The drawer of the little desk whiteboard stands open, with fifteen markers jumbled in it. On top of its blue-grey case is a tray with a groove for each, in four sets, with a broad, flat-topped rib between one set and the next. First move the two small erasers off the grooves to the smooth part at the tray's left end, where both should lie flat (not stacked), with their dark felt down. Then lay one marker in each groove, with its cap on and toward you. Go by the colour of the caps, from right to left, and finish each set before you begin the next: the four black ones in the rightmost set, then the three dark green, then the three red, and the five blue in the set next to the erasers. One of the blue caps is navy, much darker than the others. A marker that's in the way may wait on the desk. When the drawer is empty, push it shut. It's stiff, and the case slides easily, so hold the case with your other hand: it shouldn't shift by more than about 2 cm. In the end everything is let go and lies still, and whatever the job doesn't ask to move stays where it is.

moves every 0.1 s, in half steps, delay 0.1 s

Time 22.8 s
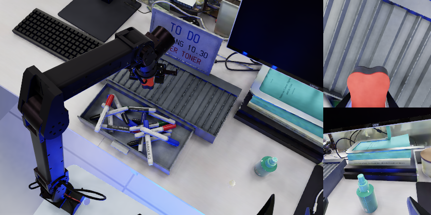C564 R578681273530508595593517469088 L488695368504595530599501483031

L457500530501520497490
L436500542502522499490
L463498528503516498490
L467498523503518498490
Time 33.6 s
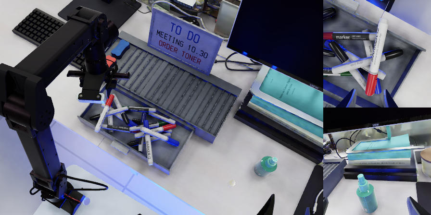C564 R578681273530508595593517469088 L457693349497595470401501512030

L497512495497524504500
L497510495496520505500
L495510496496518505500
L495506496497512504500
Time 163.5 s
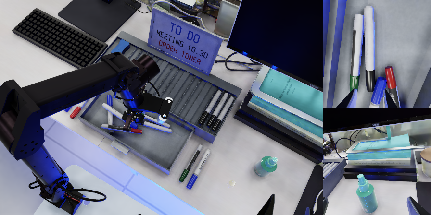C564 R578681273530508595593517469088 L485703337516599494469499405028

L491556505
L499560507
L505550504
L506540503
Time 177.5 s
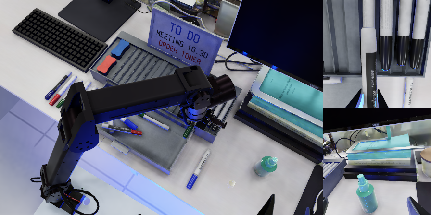C564 R578681273530508595593517469088 L525696333510598516585500448013

L504500573
L500502553
L500508550
L504514553
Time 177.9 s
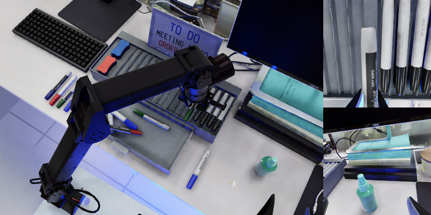C564 R578681273530508595593517469088 L526694345510598516585500448013

L502516558498500501490
L499514539
L501524518
L502534508
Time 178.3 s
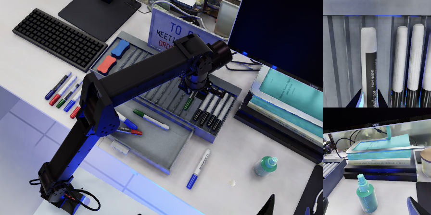C564 R578681273530508595593517469088 L526696354510598516586500448013

L502538508
L505532509
L506528506
L504526503
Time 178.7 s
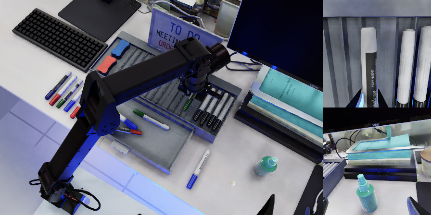C564 R578681273530508595593517469088 L526701355509598516585501448013

L503526501
L503524501
L505522502
L503518501
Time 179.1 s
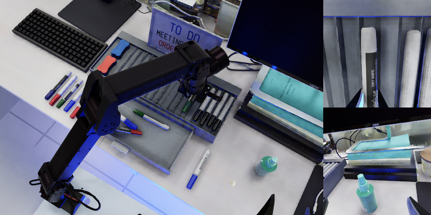C564 R578681273530508595593517469088 L526704355509598516585501448013

L503512501499500498514
L503508501497500499506
L503504501
L502506499
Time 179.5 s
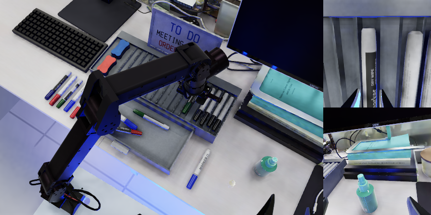C564 R578681273530508595593517469088 L526705355509598516585500448020

L499508498
L499508498
L500504500
hold
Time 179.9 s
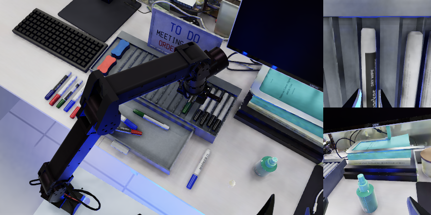C564 R578681273530508595593517469088 L526706355509598515585500448019

hold
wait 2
L498472497502502499500
L494444494502504499500
L479448487501520502507
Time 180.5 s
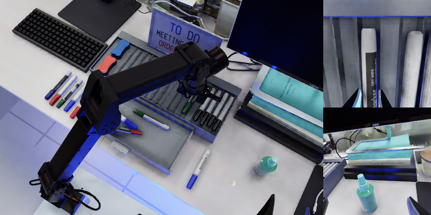C564 R578681273530508595593517469088 L526703355509598515585500447019

L465466483500536504507
L458484482501544506500
L460492486504546507500
L463490486506546503500
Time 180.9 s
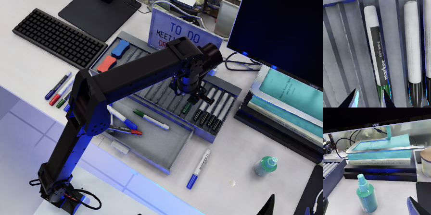C564 R578681273530508595593517469088 L519699352509599513573503432026

L465488487505548502500
L466488489505548502500
L466490489506548503500
L464494485506546503500
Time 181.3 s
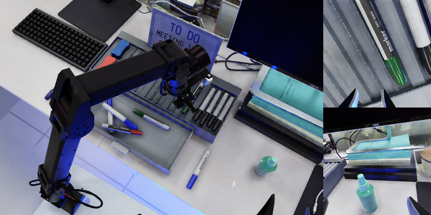C564 R578681273530508595593517469088 L511698349510599512547506412026

L463496486505546502500
L465498487505546502500
L465500487505546502500
L465502487505548502500
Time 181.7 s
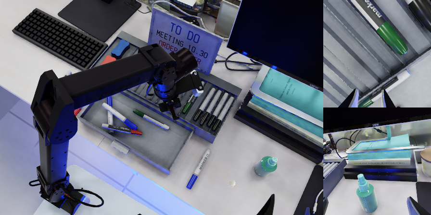C564 R578681273530508595593517469088 L504699347511599512521509403026

L465504487505548502500
L465506487507548501500
L466508484507548501500
L470506487506544499500
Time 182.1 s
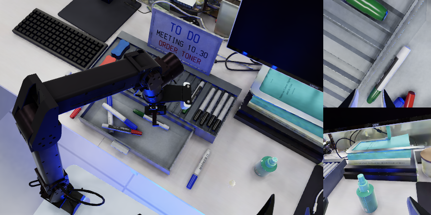C564 R578681273530508595593517469088 L496701344512599511492513401026

L475506489506538499500
L481504490503530498500
L484502493503526498500
L487502493503522498500
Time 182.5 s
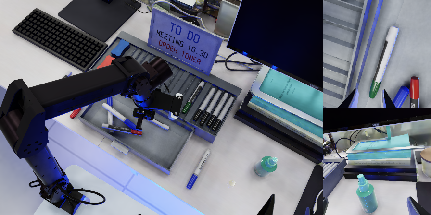C564 R578681273530508595593517469088 L491702342514598511472515405026

L489502492502520499500
L492500493501516497500
L490500494501516497500
L490502494501516497500
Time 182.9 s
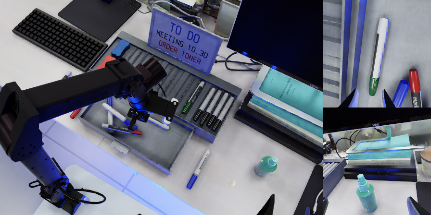C564 R578681273530508595593517469088 L489703341515598511462516409026

L493502495501512497500
L500500496501508497500
L503496496
L503496496
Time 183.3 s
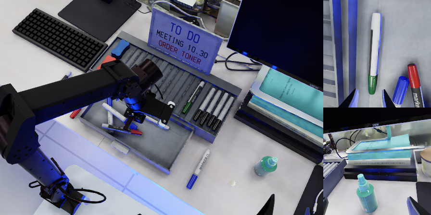C564 R578681273530508595593517469088 L487703341516598511458517411026

L503498496
L503498496
L503498496
hold
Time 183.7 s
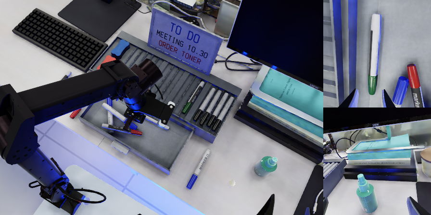C564 R578681273530508595593517469088 L488703341517598511457517411026

hold
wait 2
L504522503501506502500
L507544505502512503500
L510558506502512503500
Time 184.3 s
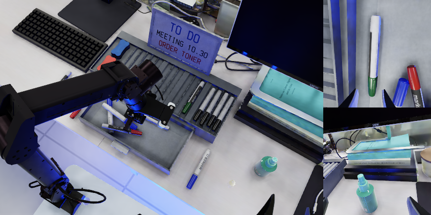C564 R578681273530508595593517469088 L488705341517598511456517412026

L511558508501508502500
L509546509
L508536510
L507526508
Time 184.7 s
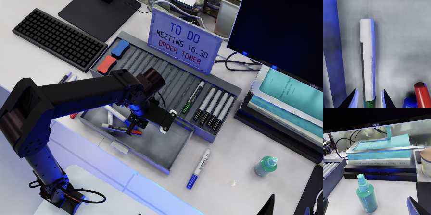C564 R578681273530508595593517469088 L490715341516598510451517414026

L505524504
L502514503500500500481
L501508502501500502481
L501504502500500500490
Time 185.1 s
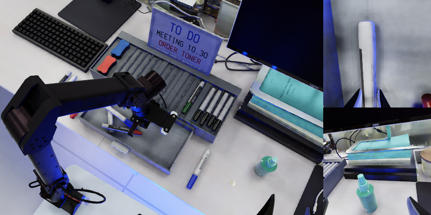C564 R578681273530508595593517469088 L490718342517598510451517414015

L498504501501500502494
L498504501501500502494
L498504501501500502494
L498482501
L498460501
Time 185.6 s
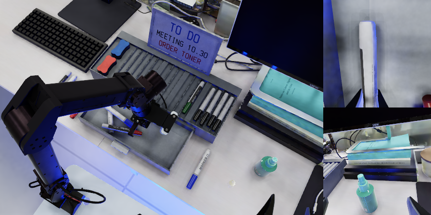C564 R578681273530508595593517469088 L490717342516598510451517414014

L501420502498494501490
L506392503498488501490
L509390504497478502490
L508400502495470503490
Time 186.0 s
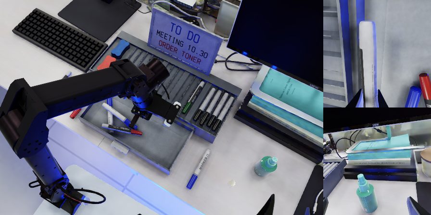C564 R578681273530508595593517469088 L493700344517598511456518412014

L502442499496478505490
L495480496496488505490
L491502496497496504490
L496498500
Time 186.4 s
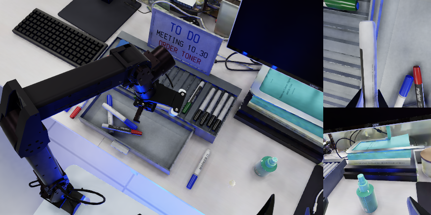C564 R578681273530508595593517469088 L494693344514598511463515408014

L497496502
L498496501
L498496501
hold
hold
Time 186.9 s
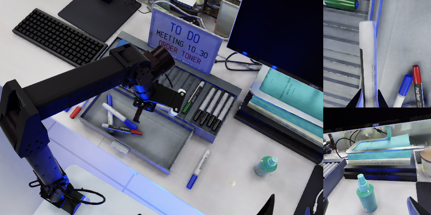C564 R578681273530508595593517469088 L493693344514598511464515408014

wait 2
L506500503498490501490
L513502507497480502490
L524504510497466502490
L526506511494458501490
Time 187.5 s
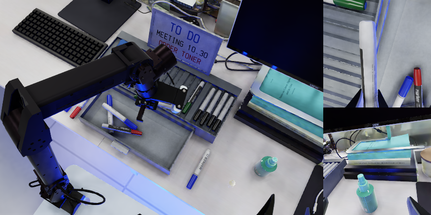C564 R578681273530508595593517469088 L496693345512599512474514404014

L530506513494454501490
L528506514494454501490
L529506511494454501490
L526506511493454499490
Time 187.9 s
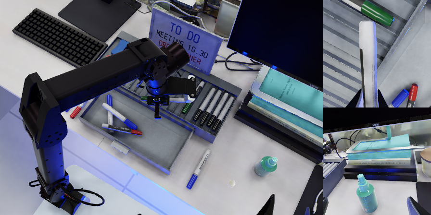C564 R578681273530508595593517469088 L501693348509599512502512401014

L526506511493454499490
L529506511493454499490
L529506511493452499490
L528506510495452498490
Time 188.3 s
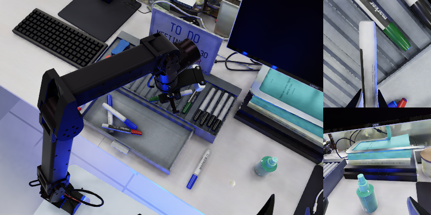C564 R578681273530508595593517469088 L507694350507599510530508405014

L526506511495454498490
L529504511495454498490
L529506511495454498490
L528506510493454499490
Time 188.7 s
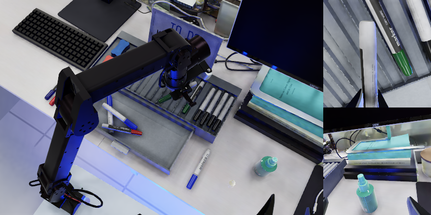C564 R578681273530508595593517469088 L513694353506599510556505417014

L528506510494454497490
L525508509494454497490
L527510508494456497490
L526514506494458497490
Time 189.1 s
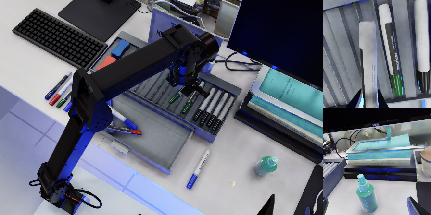C564 R578681273530508595593517469088 L517695356506599509575502434014

L517528502496472500490
L508534498497486499490
L504534500500494500490
L505526502
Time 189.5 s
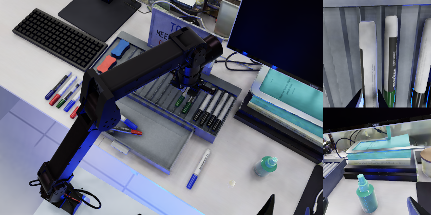C564 R578681273530508595593517469088 L519701356504600507585501447014

L508516502501498497490
L505508502
L504506500
L502512499
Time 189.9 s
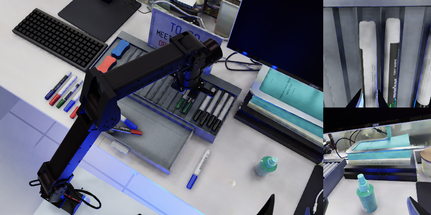C564 R578681273530508595593517469088 L520703356505600508585500448014

L502516499
L503514501
L503508501
L503500501501500497514
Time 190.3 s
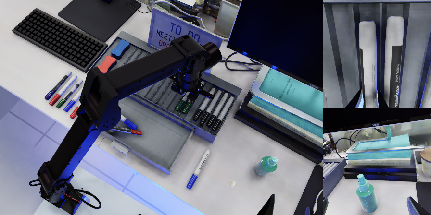C564 R578681273530508595593517469088 L520706356504600508585500448014

L503500501502500499506
hold
hold
hold
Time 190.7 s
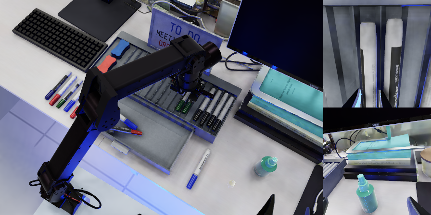C564 R578681273530508595593517469088 L520706356505600508585500448019

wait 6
L493474499
L484446500
L455452502500500500507
L429472505500500500507
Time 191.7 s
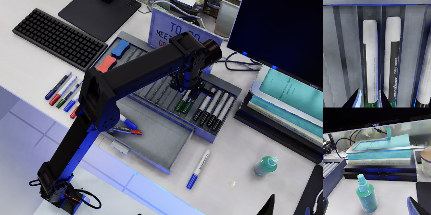C564 R578681273530508595593517469088 L518701356505600508585500448022

L419488511
L447492511
L450492509504502495500
L440494508504502495500
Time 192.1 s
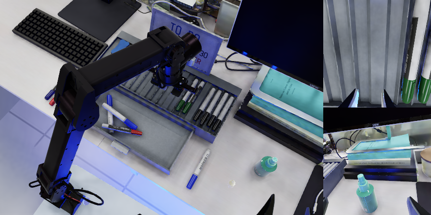C564 R578681273530508595593517469088 L505700357504600508586501448026

L426492511
L448492513
L449496510
L439498509503504498500
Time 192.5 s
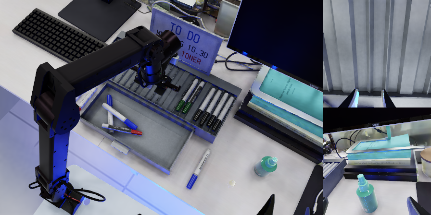C564 R578681273530508595593517469088 L493699358505599509586500449026

L423496510
L444494510
L448496508
L439500509503504496500
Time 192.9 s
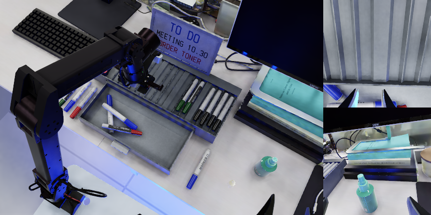C564 R578681273530508595593517469088 L481699359505599510586501449026

L423500510
L446498509
L449500508
L440504508503504496500
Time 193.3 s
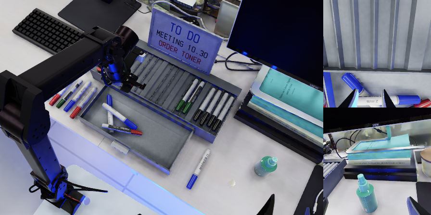C564 R578681273530508595593517469088 L469700361506599511586500449026

L423504510
L446500509
L449502508503504498500
L440506508
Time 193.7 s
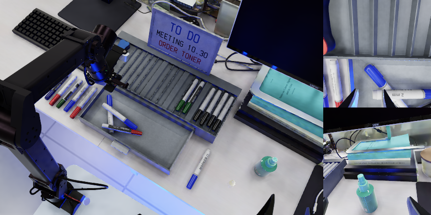C564 R578681273530508595593517469088 L456701362507599512586500449026

L425508509
L448506508
L449506508503504498500
L440506508505504497500
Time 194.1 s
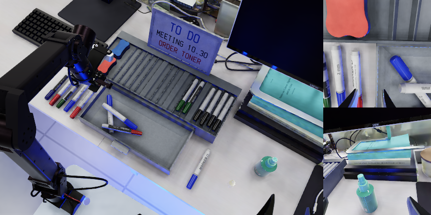C564 R578681273530508595593517469088 L445703363507599512586500449026

L425508509
L448504508503504498500
L456504508503506498500
L460504506503506496500
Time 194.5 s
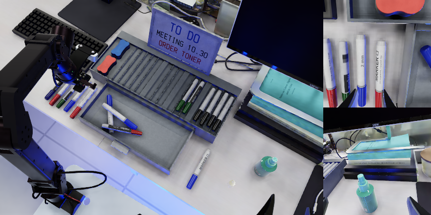C564 R578681273530508595593517469088 L433704364507599514586501450026

L457506505
L466506505
L477506504
L483504503
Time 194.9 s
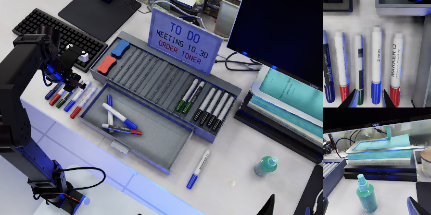C564 R578681273530508595593517469088 L426705365508599515586500449026

L486502503
L486502503
L486502503
L486502503
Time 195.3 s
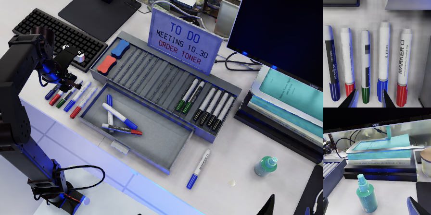C564 R578681273530508595593517469088 L423705365508599514586500448026

L485502506
L490500506
L496500505
L502498503
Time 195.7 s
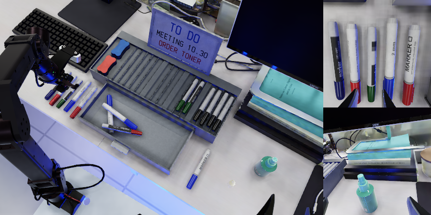C564 R578681273530508595593517469088 L420706365508599514586500448026

L502498503
hold
hold
hold
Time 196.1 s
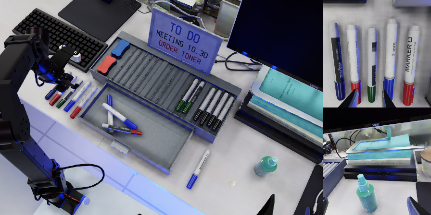C564 R578681273530508595593517469088 L421706366509598515585500448026

hold
hold
hold
L501522502
L501544506500504500500
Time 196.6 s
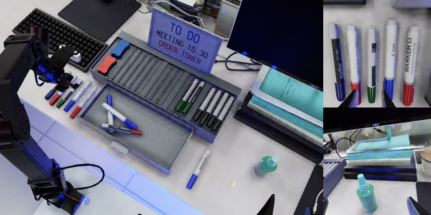C564 R578681273530508595593517469088 L421706366510598515585500448026

L504558507
L505556509
L505544509
L505534509
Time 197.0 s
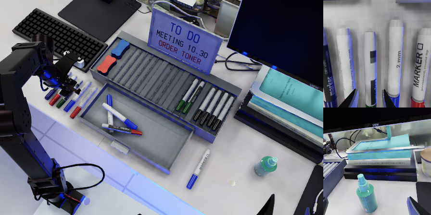C564 R578681273530508595593517469088 L421717367510599514584499446026

L504524507
L503522505
L501514502501500502481
L502506499500500500481
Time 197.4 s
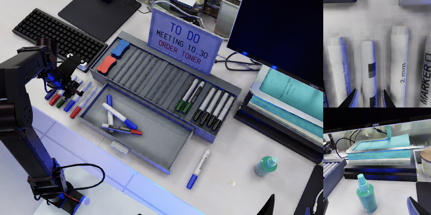C564 R578681273530508595593517469088 L421720368510598515584500445017

L501502497500500500490
L501502497500500500493
L501502497500498500493
L501502497500498500493
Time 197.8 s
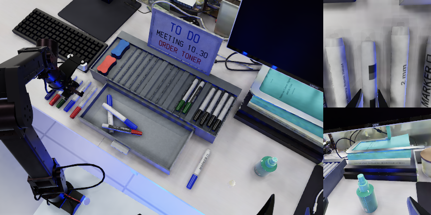C564 R578681273530508595593517469088 L421720368510598515584500445014

L501484497
L501468497
L508436498
L518416499
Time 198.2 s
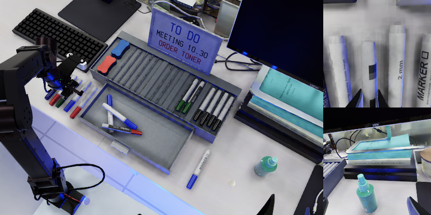C564 R578681273530508595593517469088 L422717368510598515584500446014

L536418494
L549430489
L531460490
L508484493
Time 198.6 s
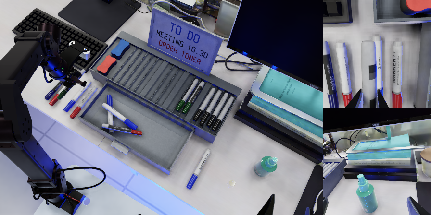C564 R578681273530508595593517469088 L430702368511598516583500444014

L495498496
L495498498
L495498498
L495498498
L497498499
